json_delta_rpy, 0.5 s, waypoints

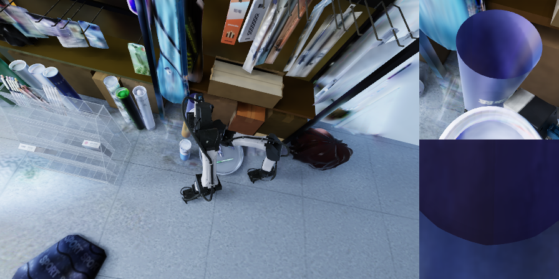R 386 190 306, 81 58 -6, 57 -82 -7, 66. L 304 195 471, 78 -10 -62, -12 -99 1, 65. Camera -112 366 1193, 35 -24 -91, -29 -95 14

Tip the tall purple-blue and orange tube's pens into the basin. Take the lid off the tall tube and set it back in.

{"right": {"position": {"x": 18.6, "y": -5.2, "z": -71.6}, "rotation": {"roll": -2.9, "pitch": -3.6, "yaw": -4.7}, "grip": 0.49}, "left": {"position": {"x": 29.4, "y": -11.0, "z": -7.6}, "rotation": {"roll": 0.4, "pitch": 0.8, "yaw": 2.2}, "grip": 0.66}}
